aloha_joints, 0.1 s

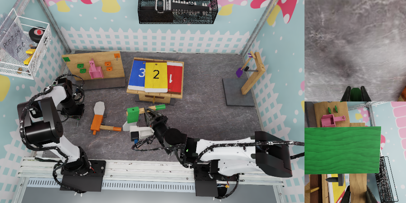R joints 78 69 29 40 44 -79, 187 15 255, 83 56 -3, 12 -13 98, 18. L joints 17 95 54 -50 -1 18, 248 382 31, -4 1 -100, -1 -100 -1, 14. Camera -139 -19 922, 48 2 -87, 4 -100 0
[0.291, 1.661, 0.939, -0.877, -0.013, 0.306, 0.14, 1.367, 1.213, 0.506, 0.695, 0.769, -1.385, 0.18]

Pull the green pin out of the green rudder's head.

[0.305, 1.677, 0.906, -0.881, -0.021, 0.319, 0.00, 1.367, 1.213, 0.506, 0.695, 0.769, -1.385, 0.00]
